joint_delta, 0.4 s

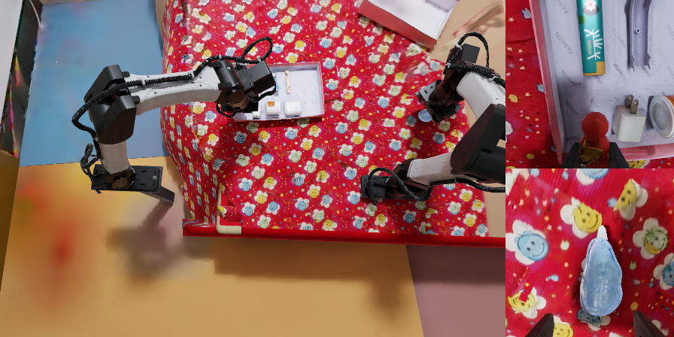R joints -16 83 48 -45 11 44, 242 -514 55, 10 -23 -97, -88 -47 2, 62. L joints -62 113 86 -52 -12 -63, 224 59 86, 28 -7 -96, 2 -100 8, 20. Camera -161 10 917, 22 1 -98, 4 -100 -1

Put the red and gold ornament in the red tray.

R481513516503519495499 L495496485522480499480
